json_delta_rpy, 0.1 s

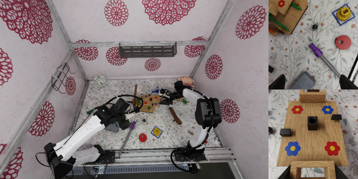R 386 -161 121, 15 74 -65, 98 -18 1, 54. L 185 102 218, 31 -37 -87, -92 -35 -18, 79. Camera -133 65 891, 64 -1 -77, -3 -100 -1

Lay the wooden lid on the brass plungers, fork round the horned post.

{"right": {"position": {"x": 0.7, "y": 3.2, "z": -1.7}, "grip": 0.13}, "left": {"grip": 0.80}}
